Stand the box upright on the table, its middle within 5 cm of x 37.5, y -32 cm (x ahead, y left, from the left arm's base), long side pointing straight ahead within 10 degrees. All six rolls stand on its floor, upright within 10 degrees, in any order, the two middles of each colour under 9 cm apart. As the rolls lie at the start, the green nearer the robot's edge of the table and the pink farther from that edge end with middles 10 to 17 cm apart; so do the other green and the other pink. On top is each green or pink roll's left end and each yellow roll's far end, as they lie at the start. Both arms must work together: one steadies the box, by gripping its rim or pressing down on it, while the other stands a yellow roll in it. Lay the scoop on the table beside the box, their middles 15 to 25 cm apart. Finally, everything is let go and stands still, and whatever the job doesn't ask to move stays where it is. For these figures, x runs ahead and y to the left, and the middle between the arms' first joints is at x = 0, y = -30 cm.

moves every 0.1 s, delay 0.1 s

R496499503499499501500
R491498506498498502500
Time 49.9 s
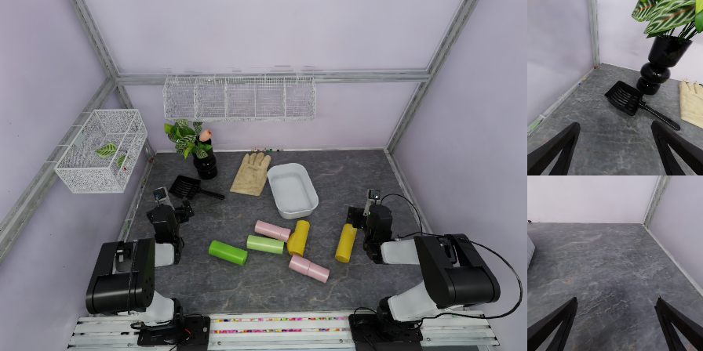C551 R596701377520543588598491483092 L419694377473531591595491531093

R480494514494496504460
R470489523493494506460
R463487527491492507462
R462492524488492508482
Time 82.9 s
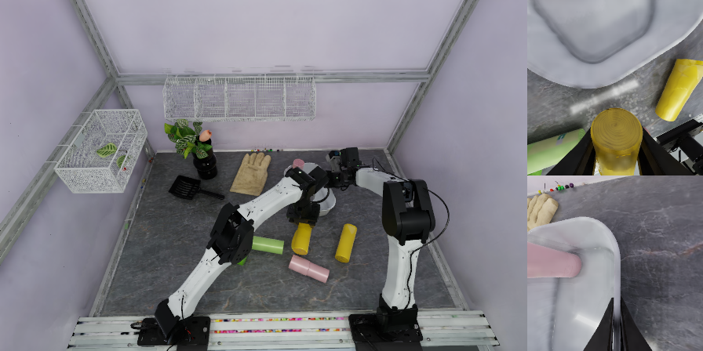C551 R564711413467580550594526519005 L541705357523597493592476470042

hold
hold
L498503499
L499502499
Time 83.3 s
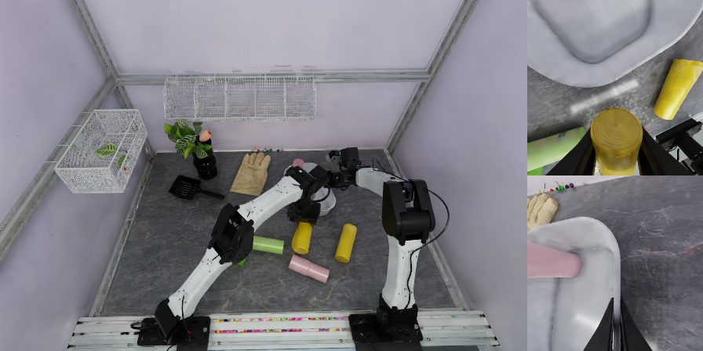C551 R564711413467580550594526519005 L541704357523597492592476470042

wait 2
L500498503502500499490
L501495506504500498490
L503489512508501495490
L505481517512503492490
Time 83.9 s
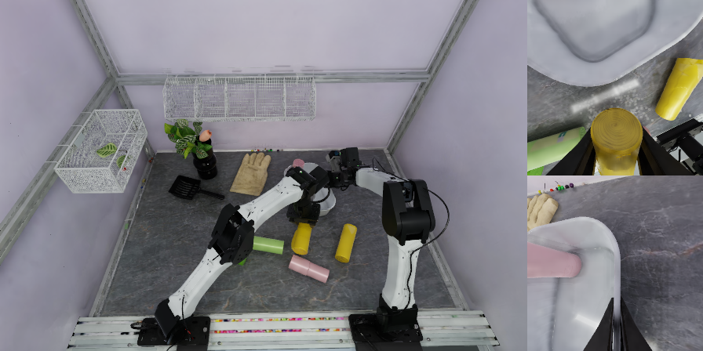C551 R564711413467580550594526519005 L541705357522597492593477470042

L509467525518504488490
L513450533524505483490
L517438538529505480490
L517435542531505479490
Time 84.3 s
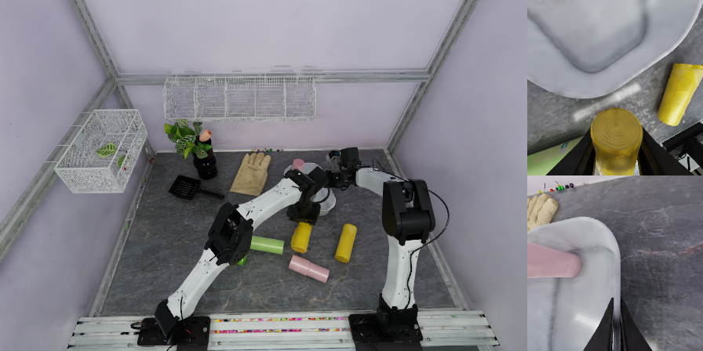C551 R564711413467580550594526519005 L542704361527596501590476463042

L516438545531505480490
L515441547531504480490
L514442546532503481490
L514439545533503481490
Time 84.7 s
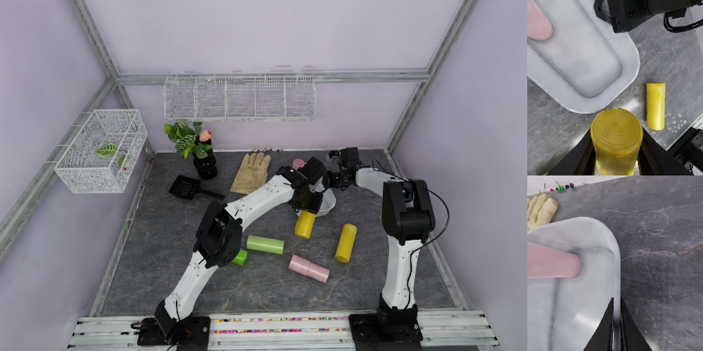C551 R564711413467580550594526519005 L546693370541589521584472453042

L515434545534502480490
L515429546535502479490
L511437536528501483490
L507440535529500483490
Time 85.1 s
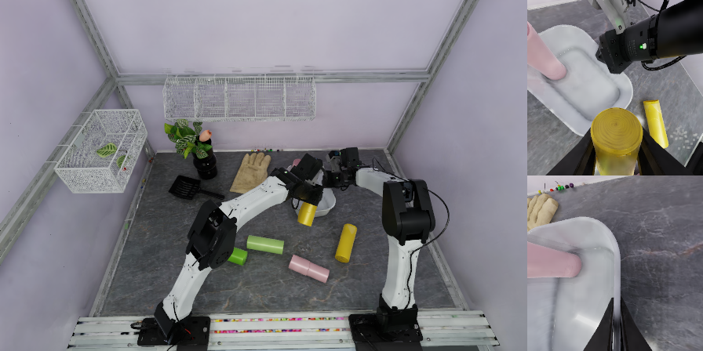C551 R564711413467580550594526519005 L549686380551577538579475444042

L504442534531499483490
L499445535534499482490
L498443539537498480490
L496440540539497479490
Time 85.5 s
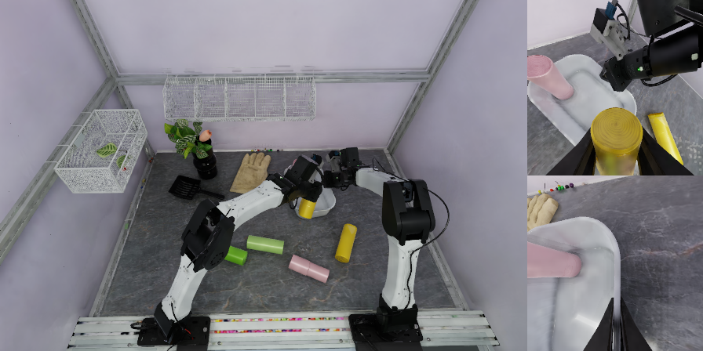C551 R564711413467580550595526519005 L550685385557566549577479439042

L494437542542496479490
R499500498 L493439540536495482490
R497501496 L488440544538493482490
R495502494498497500496 L482440548540491482490
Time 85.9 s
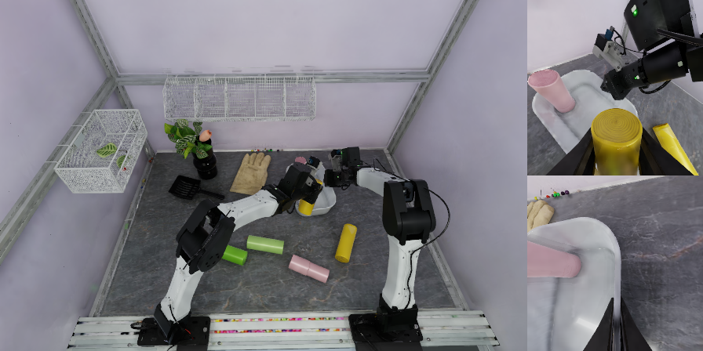C551 R566711415470580553595525517005 L551682389565548559573483434042

R495502495498497500496 L479449548540489482490
R495502495498497500496 L484461537537491484490
R496502495 L491474524533494485490
R496502496 L492480517530495486490
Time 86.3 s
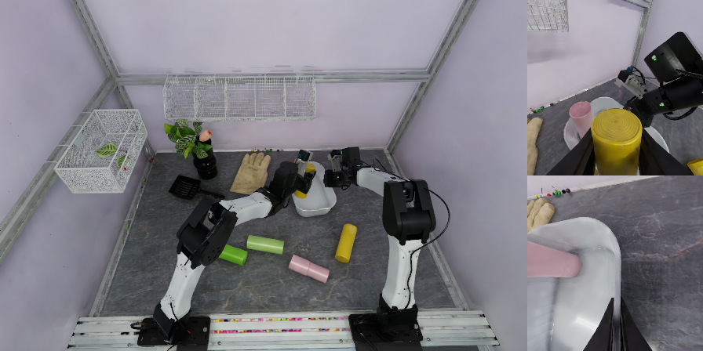C551 R566711415469580552595525518005 L546677402563523574577494437042

R497501497 L493488511525496487490
R498501498 L494494507521497488490
L493498504517498489490
L493499503513498491490
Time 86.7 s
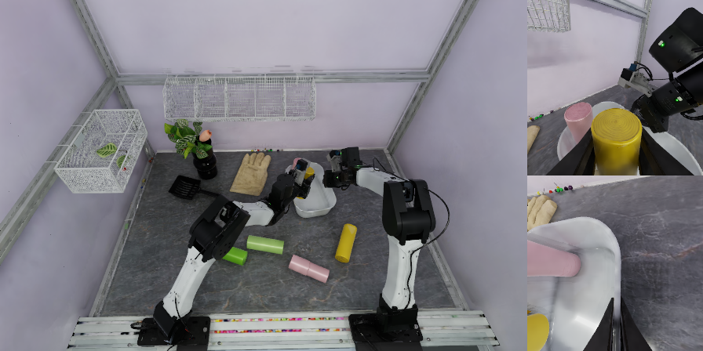C551 R565711414468580551595525520005 L546686405562510578578499437042

L492495502511498492490
L492486502511498493490
L493484502510498493490
L493486502509498494490
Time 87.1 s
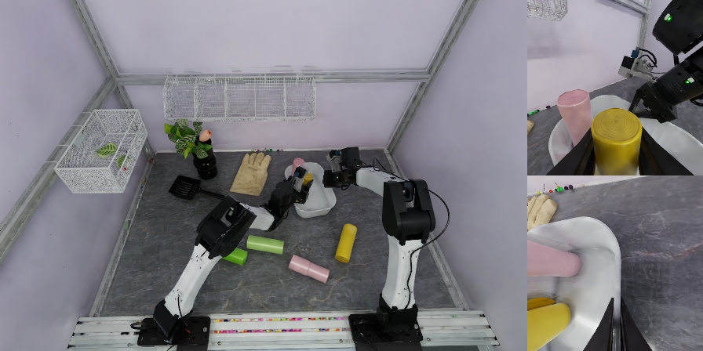C551 R565711414468580551595525520005 L546692405562507578578499437042

L493489502508498494490
L493491502508499495490
L493491502507499495490
L493494502506499496490
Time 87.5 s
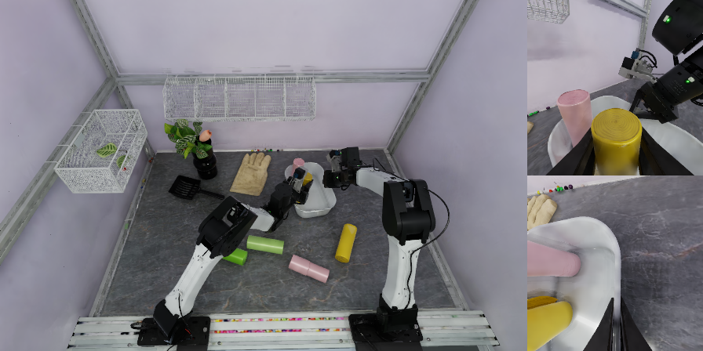C551 R565711414468580551595525520005 L546693405562504578578499438042

L493498502505499497490
L493499502505499498490
L493500502504499498490
L493502502503499499490
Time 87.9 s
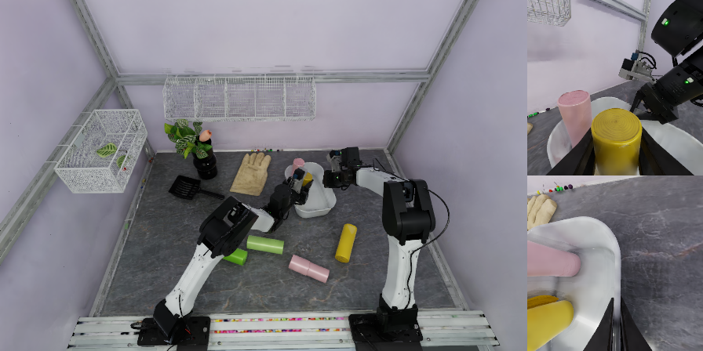C551 R565711414468580551595525520005 L546693405562502578578499438042

L493502502503499499490
L493501502503499499490
L493501502503499499490
L493501502503499499490
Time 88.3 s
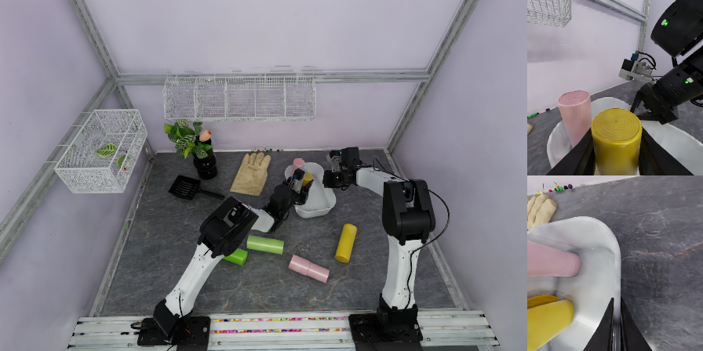C551 R565711414468580551595525519005 L546693405562502578578499438042

L493502502503499499490
L494502502
L494501502
L496502501
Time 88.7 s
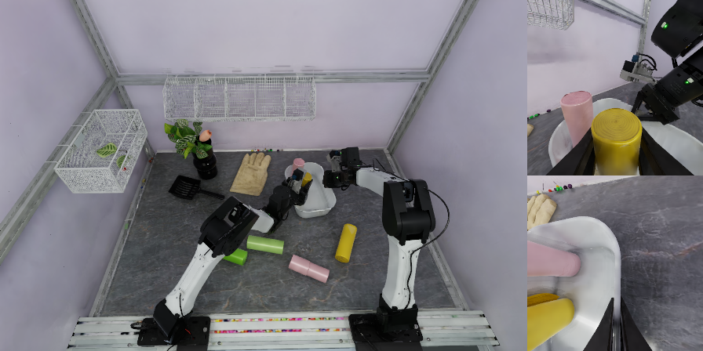C551 R565711414468580551595525519005 L545692405562499578578500438042

L497502501
hold
hold
hold
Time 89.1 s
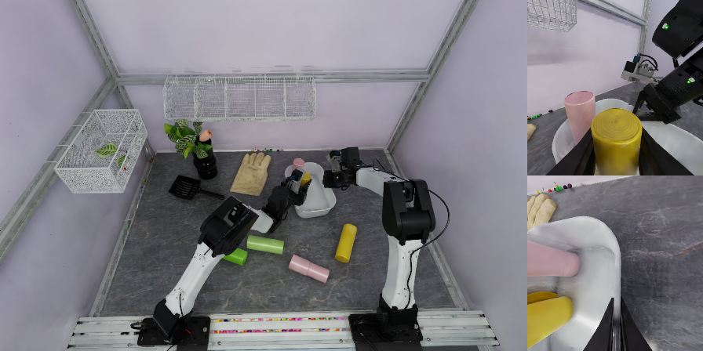C551 R565711414468580550595526519005 L544692405562498579579500438042

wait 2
L500500501500498500490
L500498502502496499490
L501497504503495498490
L502497505504493497490
L504498505503494497490
L505500504502496498490
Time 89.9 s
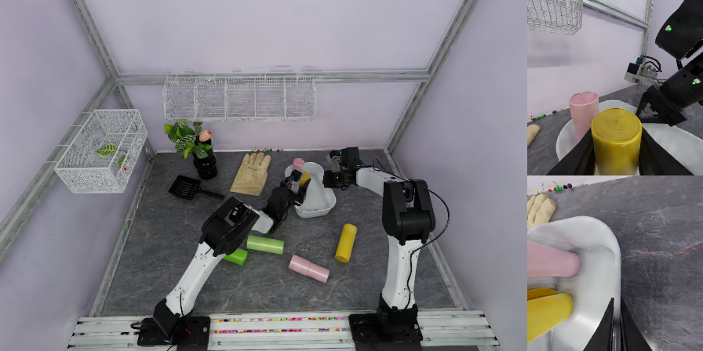C551 R565711414468580550595526519005 L543692406559495581581501441042

L504500502
L505500500
L506500500
L506501500
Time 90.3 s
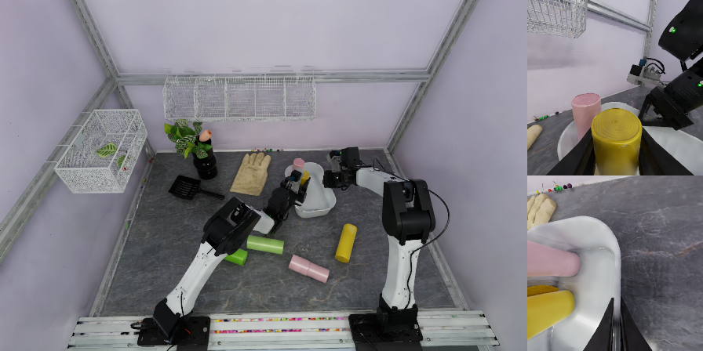C551 R565711414468580550595526519005 L543692407557493582582501443042

L506500500
L505500500
L503501500
L503500499
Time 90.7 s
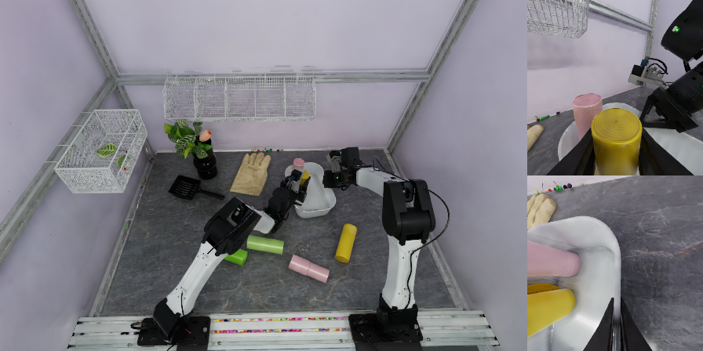C551 R565711414468580550595526519005 L543692408556492583583501444042

L502500499
L502500499
L502500499
L502500499
L502500498
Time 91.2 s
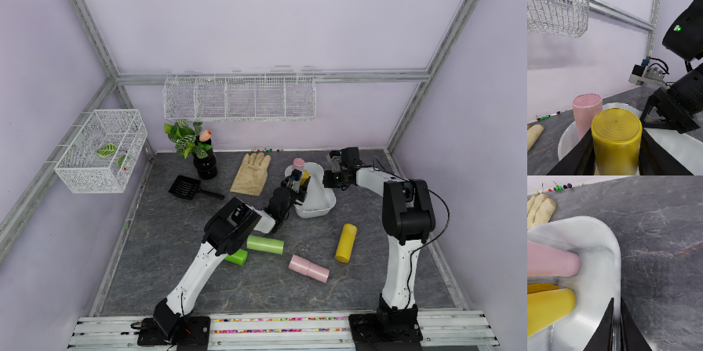C551 R565711414468580550595526519005 L543692408555493583583501444042

L502500498
L502500499
L501500499
hold
L501500499500500500528
L501500499500500500528
L501500499500500500524
L499495500
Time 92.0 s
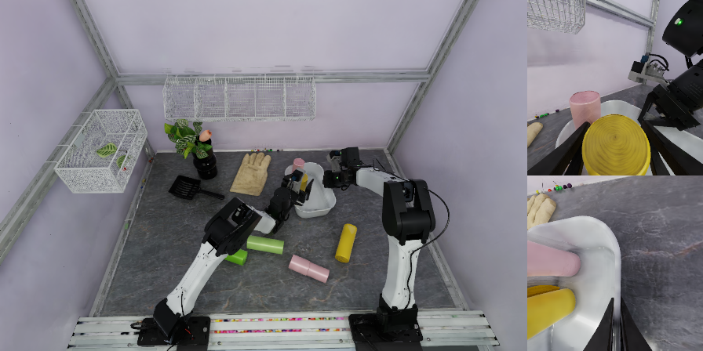C551 R565711414468580550595526519005 L544694408556495583583501444067

L497492501502499498500
L497492501502499498500
L496490499502499498500
L495487497
L492482492
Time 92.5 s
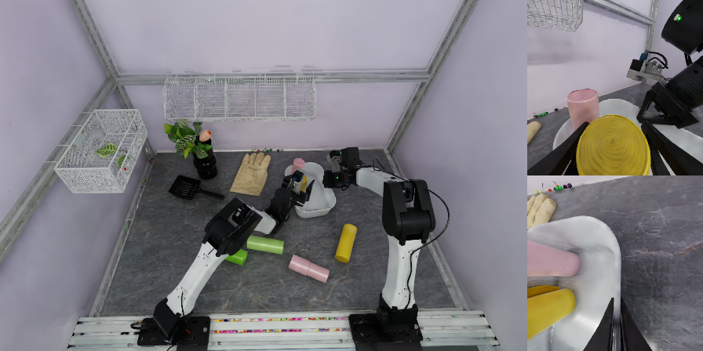C551 R565711414468580550595526519005 L544694407556496583583501444067

L488476488500499498500
L486471486496496497500
L486465486493494495500
L489463490489491492500
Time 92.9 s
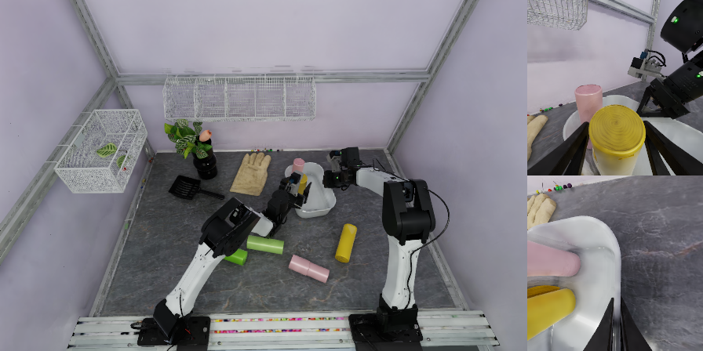C551 R565711414468580550595525519005 L541694404555499584584500445067

L490466493486489491500
L490477497482487491500
L488488499478486492500
L488493500476485492500
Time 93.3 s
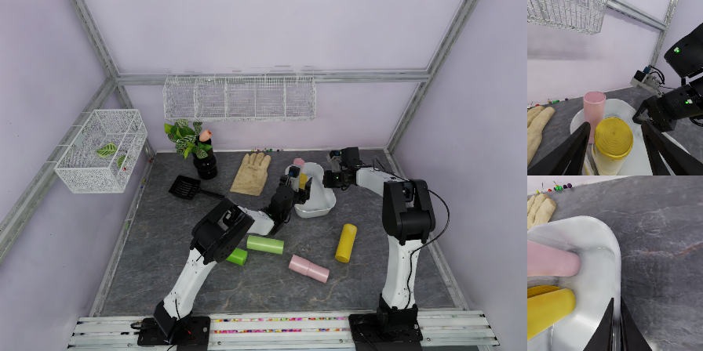C551 R565711414468580550595525519005 L539687402547507588588487454067

L489490501476484491500
L489484501478484490500
L489481500478484490500
L488482499478483491500
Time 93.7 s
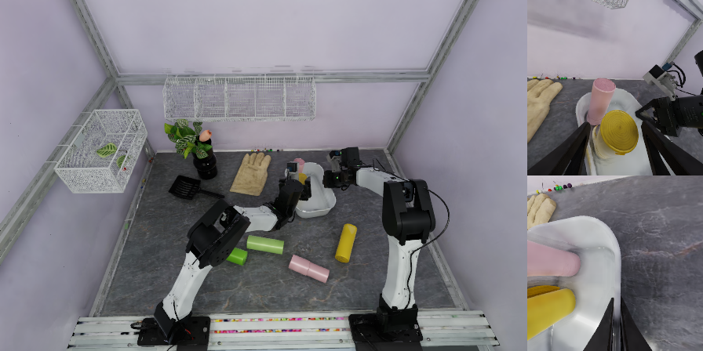C551 R565711414468580550595525519005 L538689402535525590592473472067

L487484497477483491500
L486486495477483492500
L485488493476484492500
L485488493476484492500
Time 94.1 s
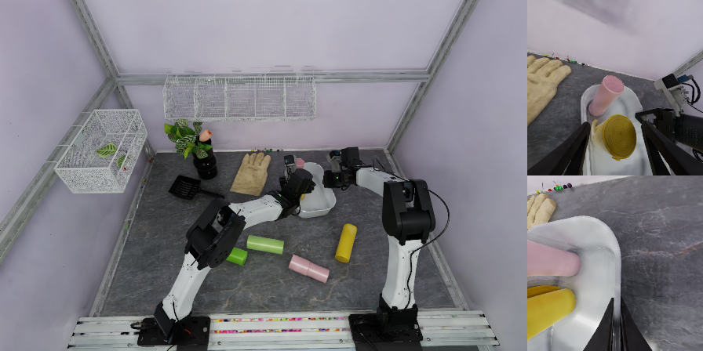C551 R565711414468580550595525519005 L536687403525542587592461493067

L484491492476484493500
L484498491475484494500
L484510490473484496500
L481523486470485497500
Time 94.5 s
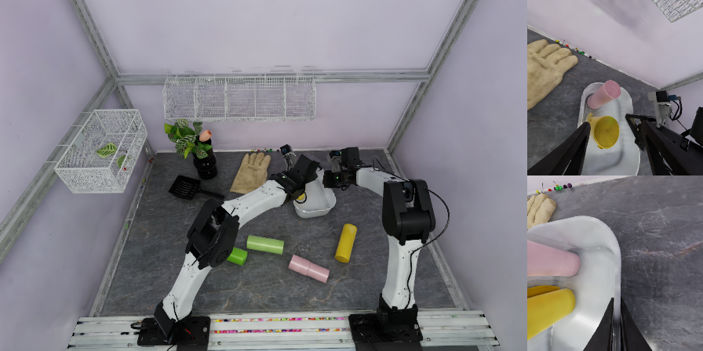C551 R565711414468580550595525519005 L536678403520555581586450513067

L476528483469485498500
L471528476469485498494
L470524471470485497494
L469523463471485497495
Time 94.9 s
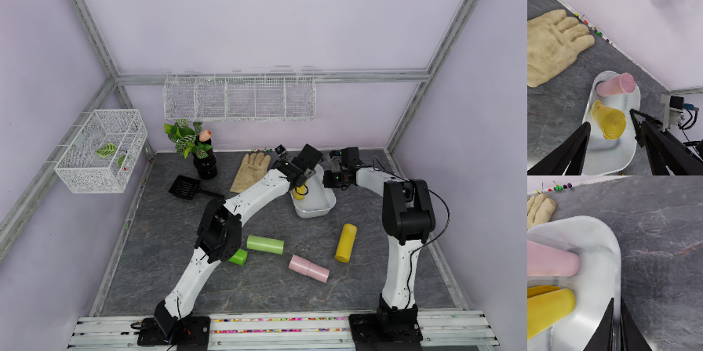C551 R565711414468580550595525519005 L533683400514572568579451536065

L468523460471485496500
L467523458472484496500
L466518457473484495500
L465511456474484494500
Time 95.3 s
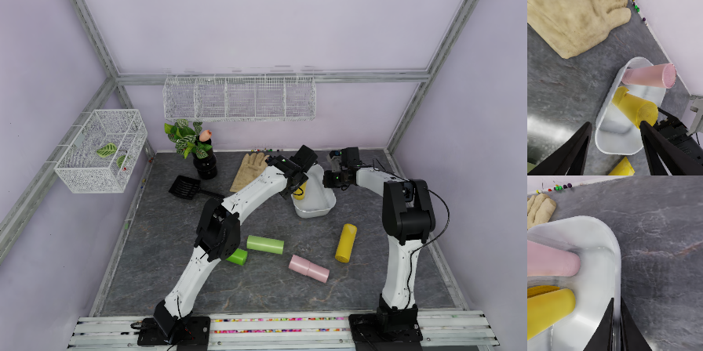C551 R565711414468580550595525519005 L526692391509587548571461558063

L467500457476484492500
L469493458478483491500
L470494458478483491500
L471498457477484492500
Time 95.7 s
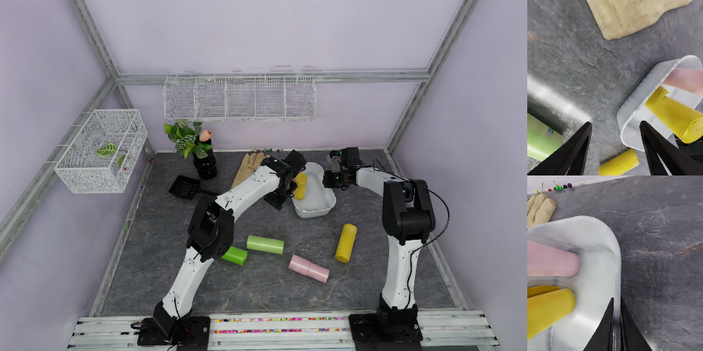C551 R565711414468580550595525519005 L517698380509596528558472576063

L471501456476484492500
L472501455475484492500
L473500454475484492500
L474498454475485492500
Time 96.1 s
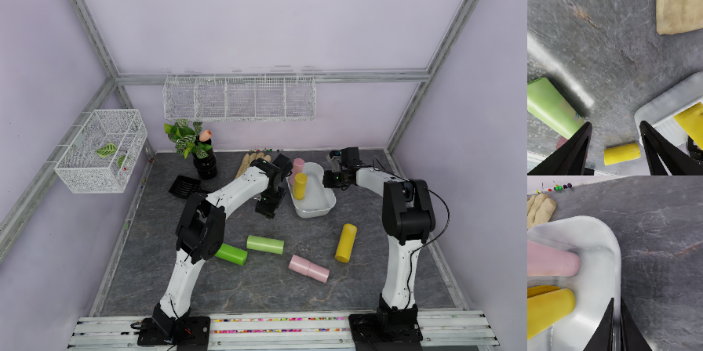C551 R565711414468580550595525519005 L510702369514599508544487589063

L475497454476485492500
L482493464482489494500
L484492467484490495500
L486492469485491495500
